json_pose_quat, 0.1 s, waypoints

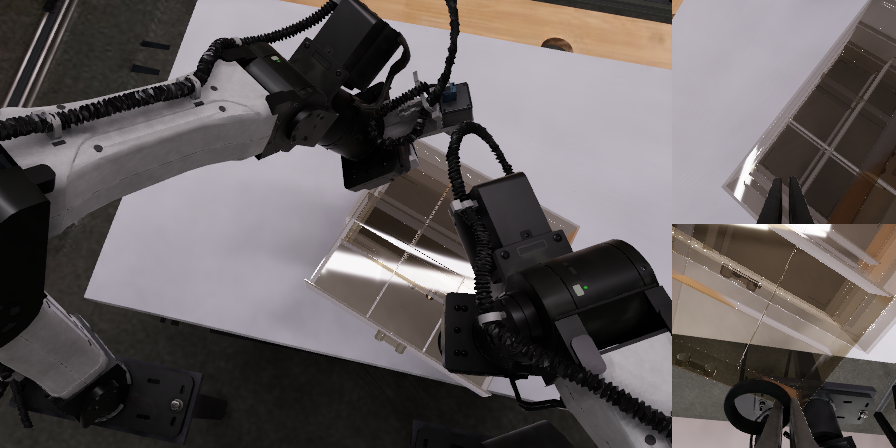R 118 -165 136, 3 0 -100, 13 -99 0, 6. L 313 -63 119, 19 -59 -78, -96 -30 -1, 5. Camera 14 -40 709, 33 7 -94, 20 -98 0
{"right": {"position": [0.118, -0.165, 0.136], "rotation": [0.000, 0.998, 0.065, 0.014], "gripper": 0.006}, "left": {"position": [0.313, -0.063, 0.119], "rotation": [0.192, 0.758, -0.561, 0.270], "gripper": 0.005}}

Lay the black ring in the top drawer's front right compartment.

{"right": {"position": [0.121, -0.177, 0.126], "rotation": [-0.001, 0.997, 0.071, 0.014], "gripper": 0.000}, "left": {"position": [0.309, -0.054, 0.108], "rotation": [0.182, 0.774, -0.555, 0.245], "gripper": 0.006}}
